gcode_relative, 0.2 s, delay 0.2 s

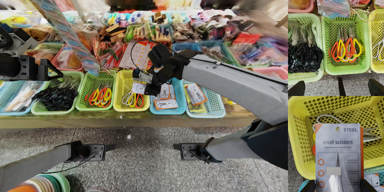R 309 -27 174, 14 45 -88, 98 -21 5, 63. L 277 353 328, 47 -2 -88, -2 -100 2, 92. Camera 54 -11 575, 46 0 -89, -1 -100 -1

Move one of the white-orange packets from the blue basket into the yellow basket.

T1 G91 G1 X-1.0 Y16.1 Z-19.8 A0.2 B0.1 C3.0 S56.0
